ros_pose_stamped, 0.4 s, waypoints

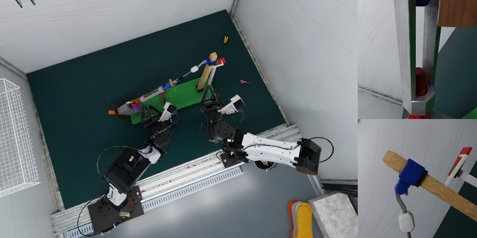R 265 -216 280, 96 -29 4, -11 -47 -87, 58. L 338 46 131, 98 18 0, 8 -43 -90, 63. Camera 9 12 1093, 23 -8 -97, -34 -94 0
right_pose: {position: {x: 0.2652, y: -0.2157, z: 0.2797}, orientation: {x: -0.539, y: 0.437, z: -0.668, w: 0.270}}
right_gripper: {position: 0.0580}
left_pose: {position: {x: 0.3377, y: 0.0458, z: 0.1310}, orientation: {x: -0.630, y: 0.320, z: -0.562, w: 0.430}}
left_gripper: {position: 0.0633}

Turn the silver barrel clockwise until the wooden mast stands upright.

right_pose: {position: {x: 0.2652, y: -0.2156, z: 0.2795}, orientation: {x: -0.539, y: 0.436, z: -0.668, w: 0.270}}
right_gripper: {position: 0.0585}
left_pose: {position: {x: 0.3752, y: 0.0460, z: 0.1351}, orientation: {x: -0.630, y: 0.320, z: -0.562, w: 0.430}}
left_gripper: {position: 0.0644}
